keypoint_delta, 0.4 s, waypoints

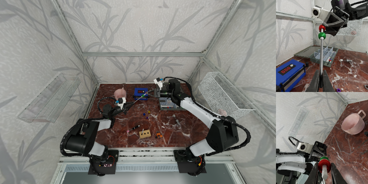R 71 511 408, -96 21 20, 28 81 52, 20. L -45 581 363, 91 -10 40, 40 0 -92, 6. Camera 798, -1 77 63, 100 1 0

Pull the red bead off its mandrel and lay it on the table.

R513475503513537532507507504 L499501501499499503504499493
